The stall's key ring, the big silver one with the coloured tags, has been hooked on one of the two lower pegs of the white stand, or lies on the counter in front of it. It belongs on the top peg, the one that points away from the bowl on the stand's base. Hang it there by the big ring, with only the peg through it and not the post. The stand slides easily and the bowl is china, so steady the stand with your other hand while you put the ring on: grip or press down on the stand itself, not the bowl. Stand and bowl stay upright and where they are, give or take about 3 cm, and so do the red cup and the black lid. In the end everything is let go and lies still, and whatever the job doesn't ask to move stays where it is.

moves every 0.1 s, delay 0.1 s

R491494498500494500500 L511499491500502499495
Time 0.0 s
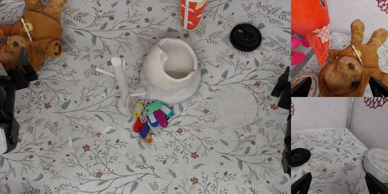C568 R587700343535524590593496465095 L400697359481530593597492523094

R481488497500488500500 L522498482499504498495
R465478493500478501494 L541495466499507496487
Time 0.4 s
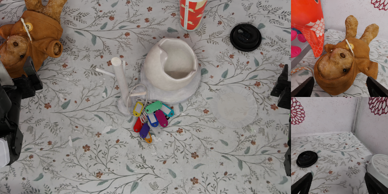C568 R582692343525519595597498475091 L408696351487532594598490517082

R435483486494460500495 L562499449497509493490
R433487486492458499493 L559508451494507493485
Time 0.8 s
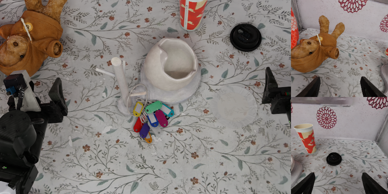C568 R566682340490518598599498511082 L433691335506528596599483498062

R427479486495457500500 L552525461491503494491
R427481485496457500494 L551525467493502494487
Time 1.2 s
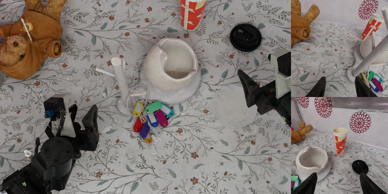C568 R545674338451520585587499550075 L456698321523536590596478484045

R427480486499458501500 L545507485501499489493
R426481486500459501495 L535493493504498487494
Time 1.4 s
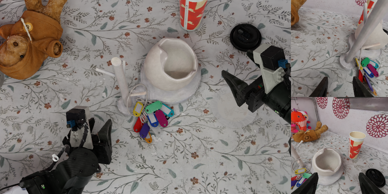C568 R534672338435521573575500566071 L463706315526543587596480481038

R427480487500459501500 L529483499506497486500
R428480486501459501495 L516482503505496488500
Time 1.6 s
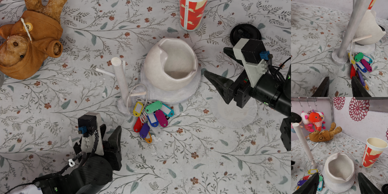C568 R522669337421521558560501580068 L469707313528542586595477480035

R430481486501459502500 L509484504504496492500
R436483485500462502495 L504487504503497494500
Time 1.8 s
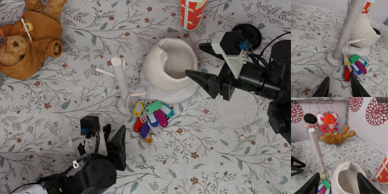C568 R511666338411520541542501591065 L471706313529539587594474480034

R443486485500465501500 L503489503503498496500
R459490485499473501500 L503490503503498496500
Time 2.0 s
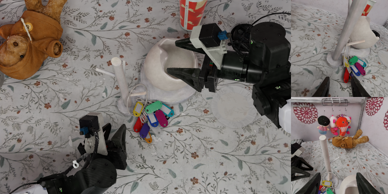C568 R500663337405519524525500597063 L471705313529539588594472481034

R472494486499480500500 L503491503502498497500
R486499488497487500500 L503492502502498497500
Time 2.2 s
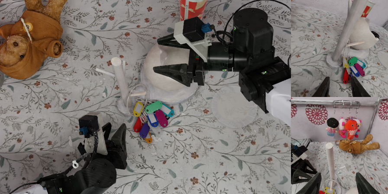C568 R494661337402518512512499599062 L471705314529537588594471481034

R493500491497492500500 L503495501
R496500493497495500500 L501498500
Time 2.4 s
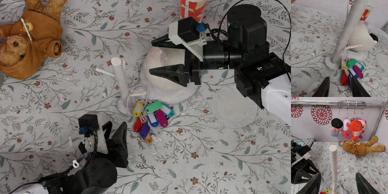C568 R492661336402518507507499600062 L472703314529536589594470482034

R497500495498496500500
R497500496498497499500
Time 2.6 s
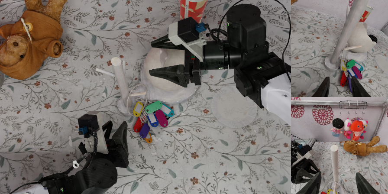C568 R492661335402518506506500600062 L472703314528535589593469482034

R497500496498497499500
R497500497
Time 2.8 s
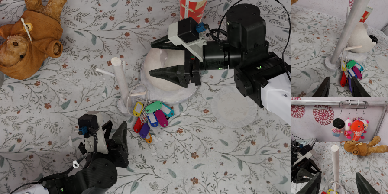C568 R492661335402518505505500600062 L472703314528535589593469483034

R498501498
R499501499
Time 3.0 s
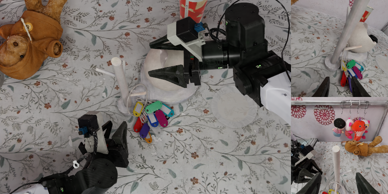C568 R491661334402518503504501600062 L472703314528535589594469483034

hold
hold
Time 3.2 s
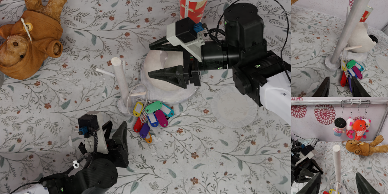C568 R491661334402519503503502600062 L472703314528535589594469483034

hold
hold
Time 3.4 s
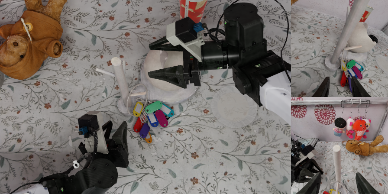C568 R491661334402519503503502600062 L472703314528535589594469483034

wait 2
R486501498501500501493 L505507509501501501495
R475502497501500501493 L509513517501501501495
R475502499 L509512517
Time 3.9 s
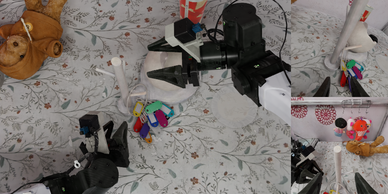C568 R489661333402518501501501600057 L472705315528536589594471483031

R478501504500503500494 L510504517503502498500
R482498507501505500494 L512496516504503496500
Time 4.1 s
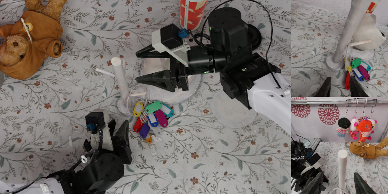C568 R484663331402518498499502600054 L473709317526538589595473484030

R482498507501505500500 L511499516503503497500
R483500506501504500495 L509500514503503498494
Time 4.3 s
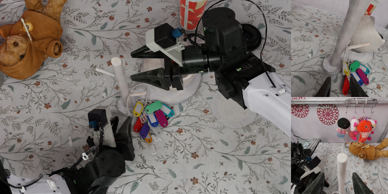C568 R481662331402518499499501600050 L475709320527536589594472483030

R487501508500505500495 L507499512502503499494
R489501508500505501500 L505499511502502499500
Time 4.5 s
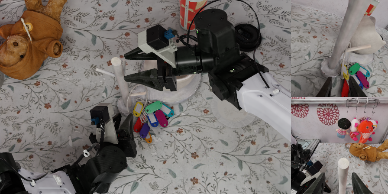C568 R478663331402519499499501600047 L476710322527536589594471483026

R493500507500504501500 L504497508
R493499507501504501495 L503500507
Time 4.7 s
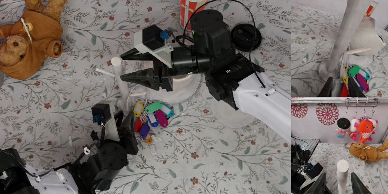C568 R476663331402519499500502600046 L477710323528535590594471482024

R493499507501504501495 L502502507
R491499507501504501500 L502503509
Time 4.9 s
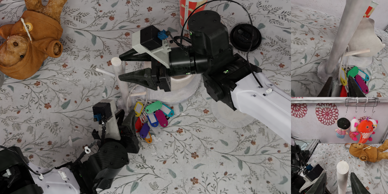C568 R476664332402519500500502600042 L477710324528534590594470482024

R492499507501503500500 L502503508
R495499507500504500493 L501501505500502501492
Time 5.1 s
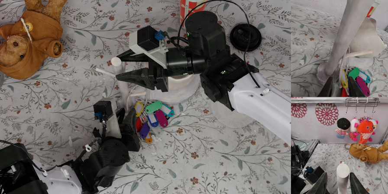C568 R474664332402519500500501600041 L478710325528534590594470482024

R498498507500504500493 L500500503500502501492
R500500506500504500500 L499500502500502501495
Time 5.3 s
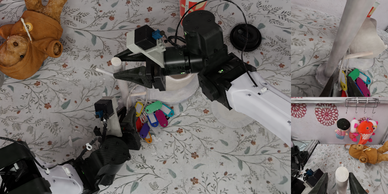C568 R473663332402518500500501600036 L478710326528534590594470482019

R500500505500503500500
R500500505500503500500
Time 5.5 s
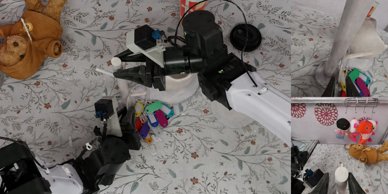C568 R473663332402519500501501600035 L478710326528534590594470482016

R500500504
R500500503500502501482 L500500500500501500484
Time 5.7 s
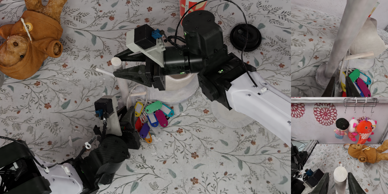C568 R473664333402519502502501600035 L478710326528534590594471481016

R500500502500501501482 L500500499500501500484
R500501501500500500490
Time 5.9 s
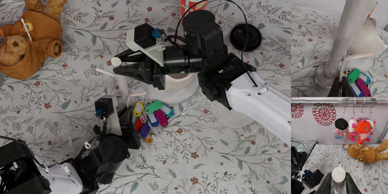C568 R473663333402518503503501600023 L478710326529534589594471481004

hold
hold
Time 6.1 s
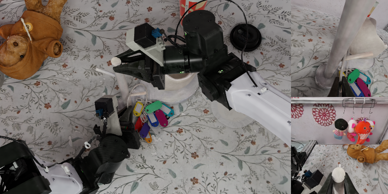C568 R473663333402518503503501600020 L478710326529534589594471481004

hold
R500501500500500500506
hold
